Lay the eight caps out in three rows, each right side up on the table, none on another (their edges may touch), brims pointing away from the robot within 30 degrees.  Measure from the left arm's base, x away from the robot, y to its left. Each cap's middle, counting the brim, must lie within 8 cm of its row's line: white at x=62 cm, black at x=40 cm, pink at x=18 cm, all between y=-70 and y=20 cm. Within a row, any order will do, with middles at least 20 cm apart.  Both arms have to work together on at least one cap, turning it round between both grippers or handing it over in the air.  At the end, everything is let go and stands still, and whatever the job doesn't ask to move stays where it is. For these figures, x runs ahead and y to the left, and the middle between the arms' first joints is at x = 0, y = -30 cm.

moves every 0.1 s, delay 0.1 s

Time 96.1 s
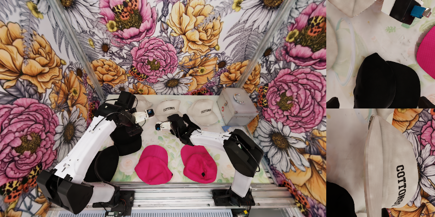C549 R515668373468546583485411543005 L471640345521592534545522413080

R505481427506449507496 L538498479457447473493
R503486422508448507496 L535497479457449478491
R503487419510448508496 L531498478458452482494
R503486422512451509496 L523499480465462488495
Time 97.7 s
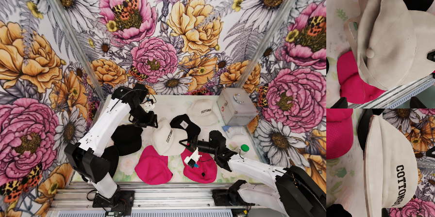C549 R521663329409528531473404509005 L487638338538593499589463474066

hold
hold
hold
hold
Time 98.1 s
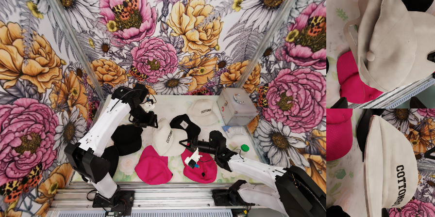C549 R521662329409528530474404509005 L487638338538593498589463474066

L499506501500500499500
L500511502
L501523503500501497500
L502531506501501496500
L504534507502501495500
L506530509505501493500
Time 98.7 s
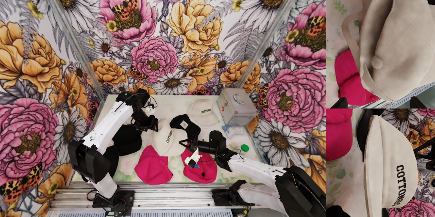C549 R521662329409528530474404509005 L487650337537593492590462476066

L507524509507501493500
R500498501 L507521509508501494500
R498492502503500501496 L506517509507500496500
R497489502504499502496 L505516508506500497500
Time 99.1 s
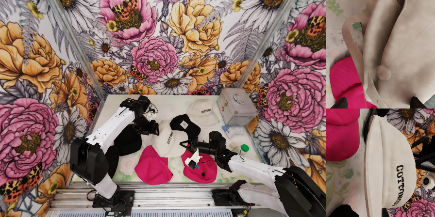C549 R522666328410532530471405513004 L489658338540591494588460475066

R496487502505499503496 L503512507505500498500
R496486502505498503496 L502509505504500498500
R496486501505498503496 L502505504504500499500
R496487501505498503496 L502503503503500499500
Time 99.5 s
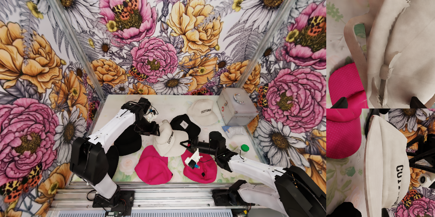C549 R523666329411532531471405514004 L490661339541591495588459475066

R495487501504498503496 L501502503503500499500
R496487501504498503496 L500503503503500499500
R496488500504498503496 L500503503503500499500
R496489500504498503496 L499503503503500499500
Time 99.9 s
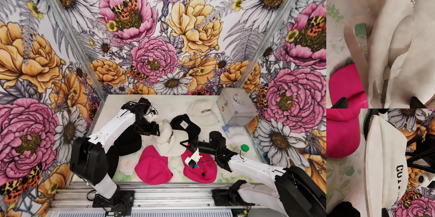C549 R523666329411532532471405513004 L489662339541591495588459475066

R496490500503498502496 L499503503503500499481
R497492499502498502496 L499503502502500499481
R498494498 L498505502502499500471
R499498497 L496506501501499501480
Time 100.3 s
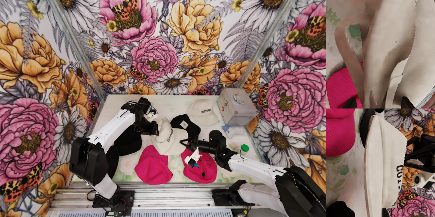C549 R522663330410529532472404510004 L491661340544590496586457474039

R499499497 L496507501501499501461
L495507501502499502471
L492508503502499504484
L493508504501499504485
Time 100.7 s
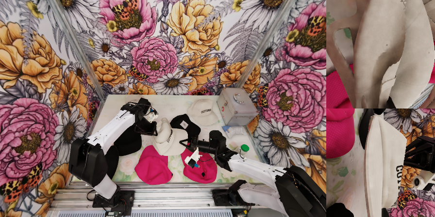C549 R522663330410529531473404510004 L492661339546589496585455473016

L494507504501499504485
L494507504501499504490
L494507504501499504490
L494507504501499504490
L494507504501499504490
L494506504501499504490
L494506504501499504490
L494506504501499504490
L494506504501499504490
L494506504501499504490
L494506504500499504490
R500499500501500500540 L494506504501499504490
R500499500501500500540 L494506503501499504490
R501504500499501499533 L495506504500499504490
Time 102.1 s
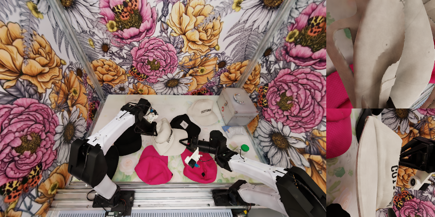C549 R521660329408526531475403506030 L491661339545589496585455472015

R503517502494502496508 L495504504501498503490
R503518502493502495500 L496503504501498503490
R503519502493502495500 L496502504501498503490
R503518502493502495500 L496502504
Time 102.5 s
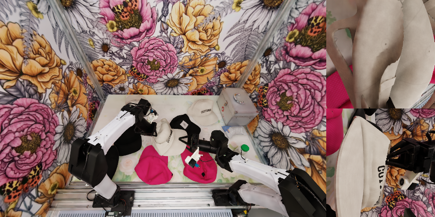C549 R521658329408523531477403504051 L491662339544590496586457472015

R503516502494502496500 L497501503
R503513502496502496500
R503509502497502497500 L502496500
R503507502498502498500 L503496499
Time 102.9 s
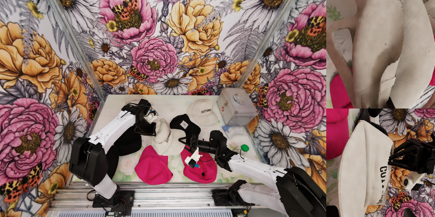C549 R521661329408526530475403507051 L489664340540591497588460473015

R503507502498502498500 L503495499500501497490
R502506501 L504496499500501497490
R502506500 L504496499500501497490
R502506500 L504495499500501497490
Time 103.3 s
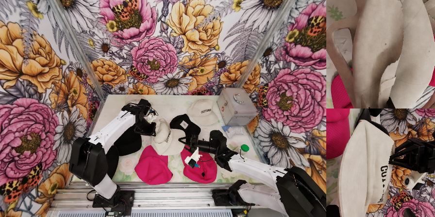C549 R521661329408527530474404508051 L489664340540592498588461474015

R502505500 L504495499500501496490
R501505500 L505495498500501496490
R501505500 L505495498500501496490
R501504500 L505496498500502497490
